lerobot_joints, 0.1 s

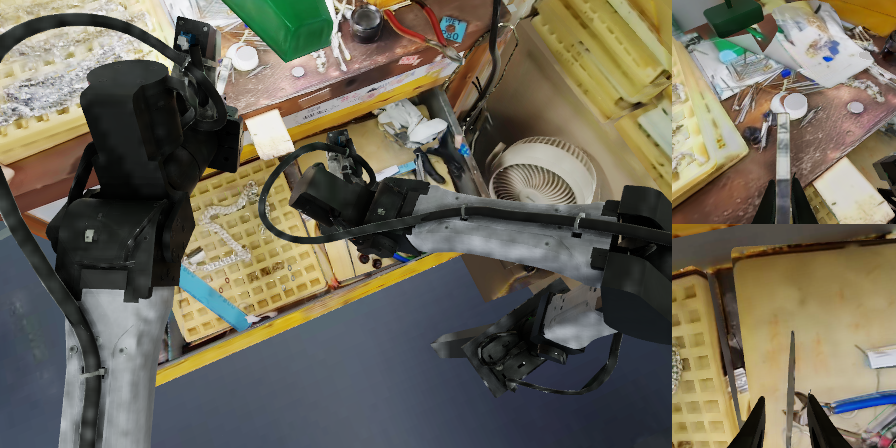R joints 34 100 67 -33 25 48, 369 -145 84, 55 -14 -83, -32 -95 -5, 29. L joints -35 121 130 -43 4 10, 478 -36 311, 66 -53 -54, -68 -72 -12, 10. Camera 158 6 756, 25 -17 -95, -54 -84 1
{"right_j1.pos": 33.9, "right_j2.pos": 99.8, "right_j3.pos": 66.9, "right_j4.pos": -33.0, "right_j5.pos": 25.3, "right_j6.pos": 48.3, "right_grip.pos": 32, "left_j1.pos": -34.7, "left_j2.pos": 120.8, "left_j3.pos": 130.4, "left_j4.pos": -42.7, "left_j5.pos": 4.2, "left_j6.pos": 10.1, "left_grip.pos": 10}

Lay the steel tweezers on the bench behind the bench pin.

{"right_j1.pos": 33.1, "right_j2.pos": 101.7, "right_j3.pos": 65.8, "right_j4.pos": -30.9, "right_j5.pos": 26.2, "right_j6.pos": 48.7, "right_grip.pos": 32, "left_j1.pos": -34.3, "left_j2.pos": 123.5, "left_j3.pos": 130.6, "left_j4.pos": -41.8, "left_j5.pos": 5.8, "left_j6.pos": 11.1, "left_grip.pos": 0}
